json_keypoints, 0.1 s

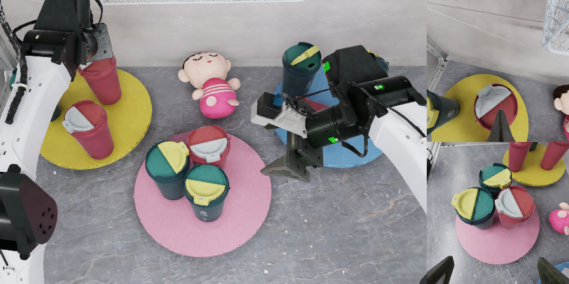R 359 -83 233, 6 74 -67, 100 -9 -1, 93. L 606 274 238, 72 15 -68, 22 -98 1, 0. Camera -4 -6 866, 51 3 -86, 1 -100 -2
{"right": {"points": [351.8, -171.6, 313.8, 302.6, -78.1, 233.8, 414.8, -87.8, 232.7]}, "left": {"points": [520.0, 255.9, 319.8, 608.2, 264.2, 238.2, 603.9, 283.7, 238.0]}}

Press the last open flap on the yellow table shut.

{"right": {"points": [351.8, -171.5, 314.0, 302.0, -78.0, 234.0, 414.8, -87.7, 232.7]}, "left": {"points": [523.0, 258.5, 307.8, 610.4, 266.8, 225.4, 606.1, 286.4, 225.2]}}
